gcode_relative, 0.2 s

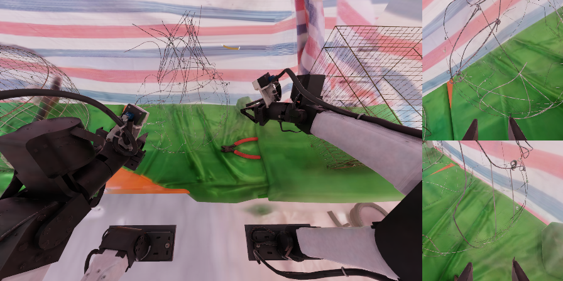R 423 -127 178, 57 69 -46, 73 -67 -11, 35. L 271 202 238, 87 -10 -49, -34 -83 -44, 27. Camera 64 10 549, 51 -1 -86, -1 -100 1

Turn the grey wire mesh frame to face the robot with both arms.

T1 G91 G1 X0.9 Y-0.2 Z-1.4 A0.3 B0.0 C0.8 S33.6
T2 G91 G1 X-1.9 Y-1.7 Z-1.0 A-0.4 B0.0 C1.0 S27.0
